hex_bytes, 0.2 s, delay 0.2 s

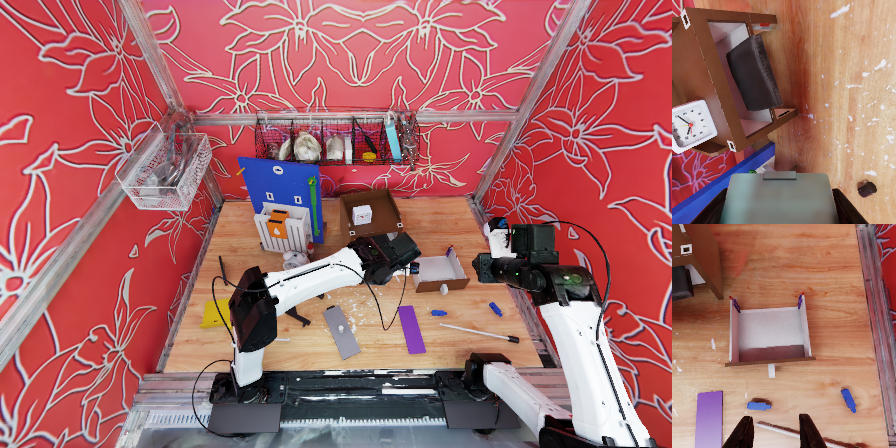R 369 594 383, -1 76 64, 100 0 1, 29. L 95 658 436, 3 76 65, -9 65 -76, 58. Camera 862, -1 75 66, 100 1 0

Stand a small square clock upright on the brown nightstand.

800800800800800800AE286E78F8388A783165670C
